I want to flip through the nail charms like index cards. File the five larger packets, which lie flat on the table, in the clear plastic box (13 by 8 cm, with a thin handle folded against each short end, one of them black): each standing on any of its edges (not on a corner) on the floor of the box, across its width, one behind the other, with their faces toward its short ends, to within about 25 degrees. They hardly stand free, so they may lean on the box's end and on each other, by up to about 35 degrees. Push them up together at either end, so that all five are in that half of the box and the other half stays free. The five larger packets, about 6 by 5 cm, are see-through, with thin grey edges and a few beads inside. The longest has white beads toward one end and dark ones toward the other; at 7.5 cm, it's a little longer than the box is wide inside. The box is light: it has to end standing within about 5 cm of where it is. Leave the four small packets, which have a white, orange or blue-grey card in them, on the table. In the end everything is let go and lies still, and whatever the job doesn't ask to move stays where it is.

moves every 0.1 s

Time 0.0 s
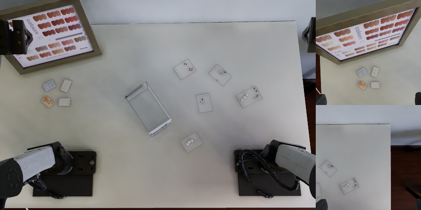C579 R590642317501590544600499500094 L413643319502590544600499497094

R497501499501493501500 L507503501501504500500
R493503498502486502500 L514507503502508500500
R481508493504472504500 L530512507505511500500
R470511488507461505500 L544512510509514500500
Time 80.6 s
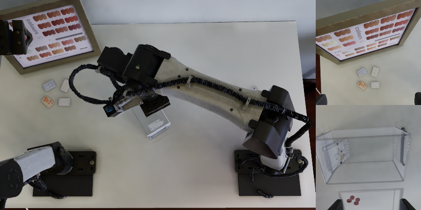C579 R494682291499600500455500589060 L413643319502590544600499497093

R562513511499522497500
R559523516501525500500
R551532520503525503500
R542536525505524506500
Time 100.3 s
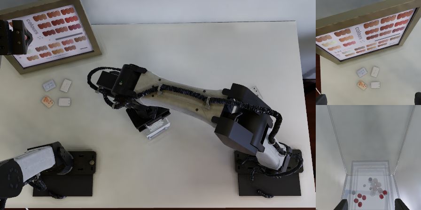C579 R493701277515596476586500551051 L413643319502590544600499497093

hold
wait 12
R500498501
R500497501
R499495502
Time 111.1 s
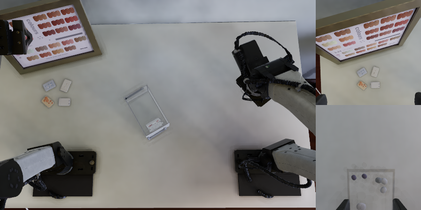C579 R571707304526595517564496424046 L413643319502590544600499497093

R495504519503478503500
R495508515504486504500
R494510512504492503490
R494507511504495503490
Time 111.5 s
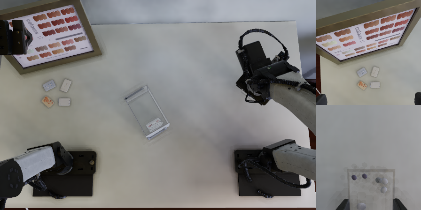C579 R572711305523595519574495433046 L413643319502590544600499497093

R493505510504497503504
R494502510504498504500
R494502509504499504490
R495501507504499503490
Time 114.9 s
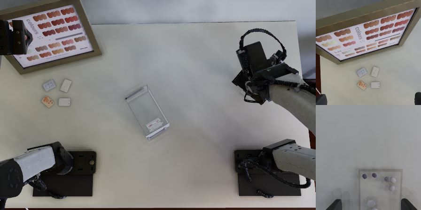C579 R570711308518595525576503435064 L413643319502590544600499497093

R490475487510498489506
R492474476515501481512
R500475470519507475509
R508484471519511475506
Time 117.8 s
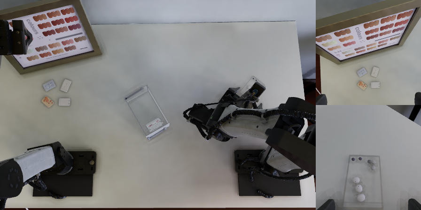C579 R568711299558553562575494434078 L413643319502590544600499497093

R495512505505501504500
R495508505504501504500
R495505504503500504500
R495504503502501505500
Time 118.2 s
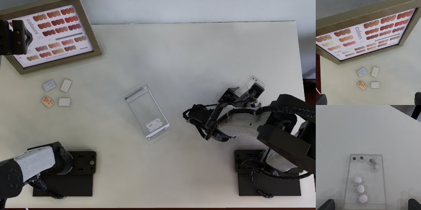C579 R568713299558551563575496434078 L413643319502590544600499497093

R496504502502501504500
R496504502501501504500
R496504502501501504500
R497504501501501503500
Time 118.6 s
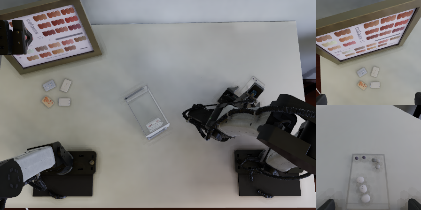C579 R567713300557551564575498434078 L413643319502590544600499497093

R498503500
R499503500
R499503499
R499502499
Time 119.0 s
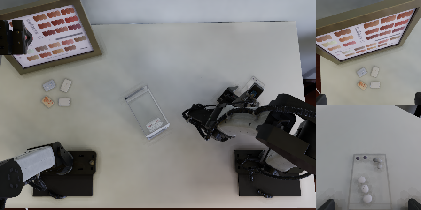C579 R567713300557551565575500434078 L413643319502590544600499497093

R499502499
R499502499
R500502499
R499502499
R499502499
R499502499
R500502499
R500502499498500501461
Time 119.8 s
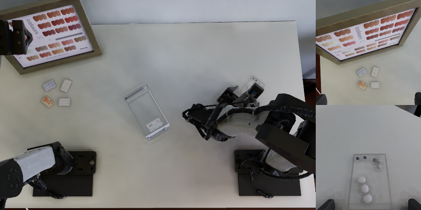C579 R567713300557551565575500434069 L413643319502590544600499497093

R500502499498500501461
R500502499498500500479
R500501499498500500493
R500501498498500500494
R500501498498500500494
R500501498499500500504
hold
R497496500500500502500
R495490502501500504500
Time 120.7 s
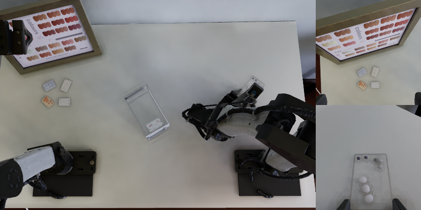C579 R566713300557551565575500434045 L413643319502590544600499497093

R490478502501500505500
R486467503502499505500
R483451501501496501500
R484439496500493495500
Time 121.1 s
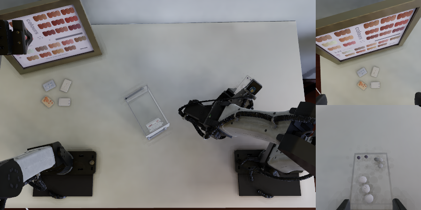C579 R560707300550560562576504435045 L413643319502590544600499497093

R479432488492486491500
R475431482484480488500
R465437477477473488500
R459444474471467488500
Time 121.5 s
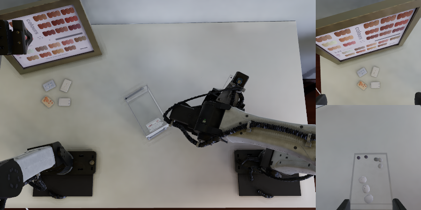C579 R544690294537572559588494452045 L413643319502590544600499497093

R451453474471464490500
R445458475472463493500
R441466476473462495500
R438473477473462496500
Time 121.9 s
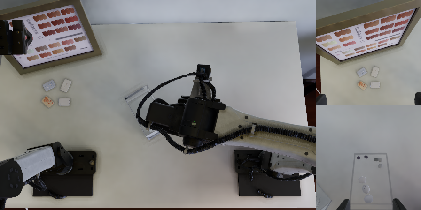C579 R523678286517589543599486491046 L413643319502590544600499497093

R439479479474462498500
R439482480475463500500
R447489484479466501500
R453493488481470502500
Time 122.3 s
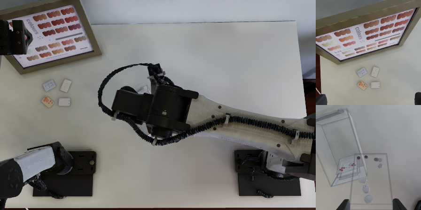C579 R501673279501598519595493530046 L413643319502590544600499497093

R467500493486476501500
R475503498489480501500
R489505504493487500500
R496505508496491499500
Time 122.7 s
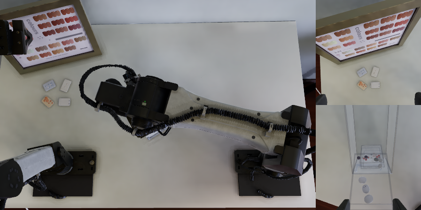C579 R493676275498600502587501549046 L413643319502590544600499497093

R500501510500496499500
R500498511503498500500
R501497510505500500500
R501496511506501500500
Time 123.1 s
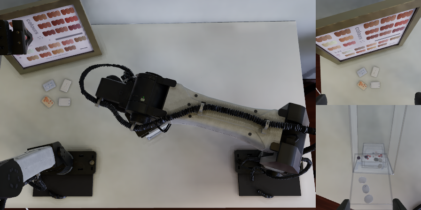C579 R493677275498600498585503553046 L413643319502590544600499497093

R501496512506502499500
R501496512506502499500
R501496511506502500500
R502498510505502499500
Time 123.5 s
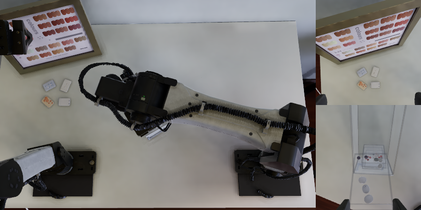C579 R492676276497600499585503553046 L413643319502590544600499497093

R503500508504502499500
R502500506503502499500
R501500503
hold
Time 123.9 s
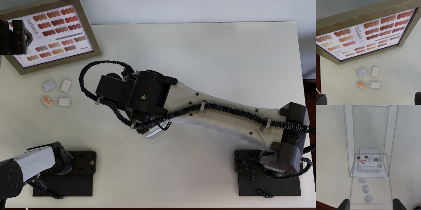C579 R493676278498600503585500552046 L413643319502590544600499497093

hold
hold
hold
R499507499497500499500
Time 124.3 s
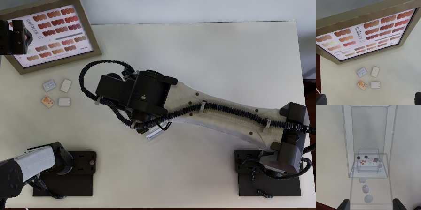C579 R493676278498600503586500552046 L413643319502590544600499497093

R499515498495500498500
R499525497489500495500
R499533495484499493500
R497536495481499492500
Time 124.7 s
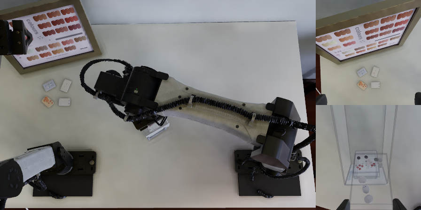C579 R493683280505600497587497549046 L413643319502590544600499497093

R496532494480499493500
R495525494482499495500
R495520494484499497500
R497517491487498498500
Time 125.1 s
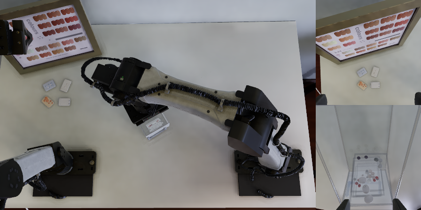C579 R491692281511598485588497548046 L413643319502590544600499497093

R499516490489498498500
R501512488491498499500
R503511487492498499500
R504509487493498499500
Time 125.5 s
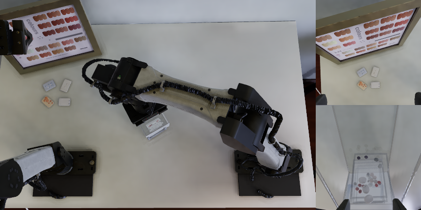C579 R492695280513597481588497548046 L413643319502590544600499497093

R506509486493498499500
R503507487494498500500
R501505489495498501500
R498503490495498502500
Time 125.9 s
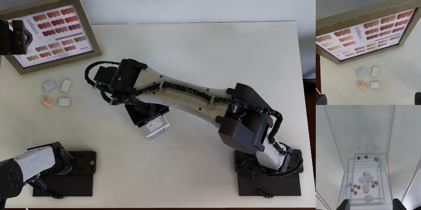C579 R493696280516597480588496548046 L413643319502590544600499497093

R498503490495498502500
R498503490495498502500
R498503490495498502500
R499502492496498502500
R499501494497499502500
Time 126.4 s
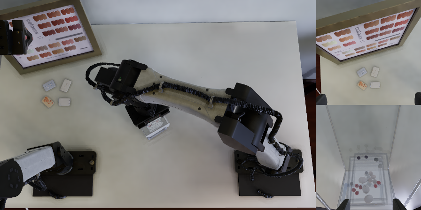C579 R493697278515596477587498549046 L413643319502590544600499497093

R499500497
R499500497
R499500498
hold
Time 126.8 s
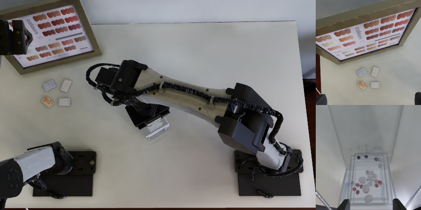C579 R493697278514596476587499549046 L413643319502590544600499497093

hold
hold
hold
hold
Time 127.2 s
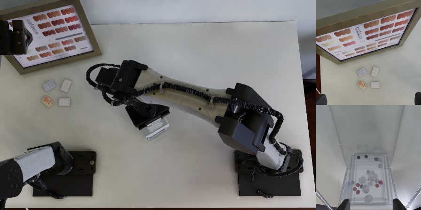C579 R493697277514596475587500549046 L413643319502590544600499497093

R499499501501500500514
R500499500
R500499501501500500496
R501499501501500499487
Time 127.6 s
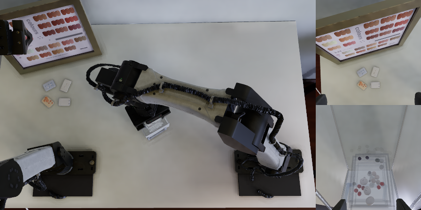C579 R493698277513596475587501549050 L413643319502590544600499497093

R501498501501500499493
R501498501
R501498501
R501498501
R501498501
R501498501
R501498501
R501498500
R501498500
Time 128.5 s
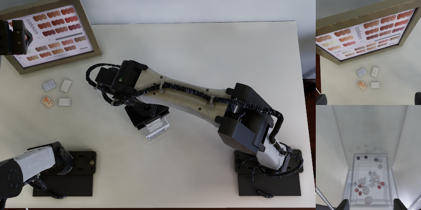C579 R492697277513596475587501549047 L413643319502590544600499497093

R502499500500500499508
R502499500500500499508
R502500500500500499505
hold
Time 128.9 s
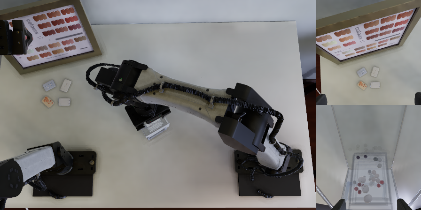C579 R493697277514596475587501549054 L413643319502590544600499497093

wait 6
R498499501
R496498501501500501500
R495497503
R496497503
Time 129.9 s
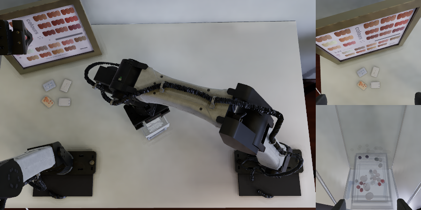C579 R492696278512596476587501549054 L413643319502590544600499497093

R497490505502500501500
R498485507504500501500
R500470507512500504500
R501455507519501507500
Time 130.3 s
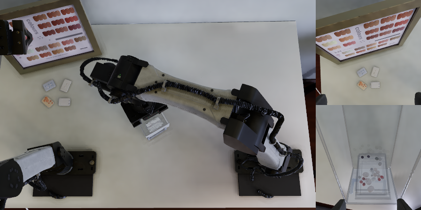C579 R490690280510598482587500550054 L413643319502590544600499497093

R501447504524501512525
R499444502527502515525
R501460501522502513528
R501481502516502509516
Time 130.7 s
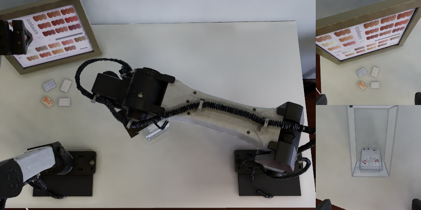C579 R492673278498600504586500551090 L413643319502590544600499497093

R498498505509502505508
R494504507506502504500
R491502507504502505500
R491501505504501505500
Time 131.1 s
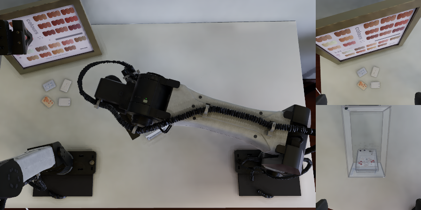C579 R493673278498600508586498550094 L413643319502590544600499497093

R491501504503501505500
R491501504503501505500
R492500503503501504500
R494499502502501504500
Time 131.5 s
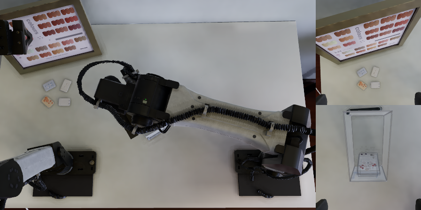C579 R492674279496599510587499549094 L413643319502590544600499497093

R496498502
R499498501
hold
hold
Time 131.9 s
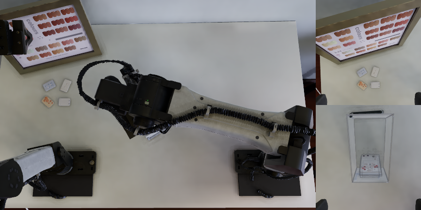C579 R491673279494599511587500549094 L413643319502590544600499497093

hold
hold
hold
hold
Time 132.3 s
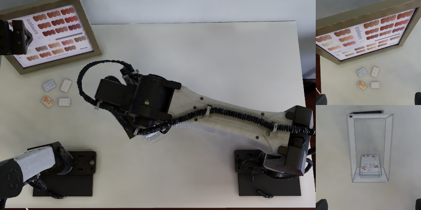C579 R491673279494599511587500549094 L413643319502590544600499497093

hold
hold
hold
hold
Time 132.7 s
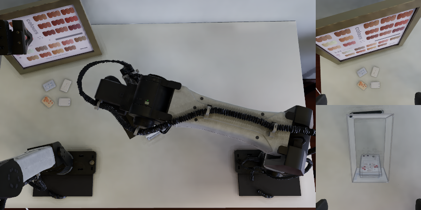C579 R491673279494599511587500549094 L413643319502590544600499497093

hold
hold
hold
hold
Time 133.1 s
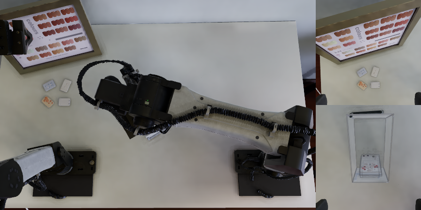C579 R491673279494599511587500549094 L413643319502590544600499497093

done
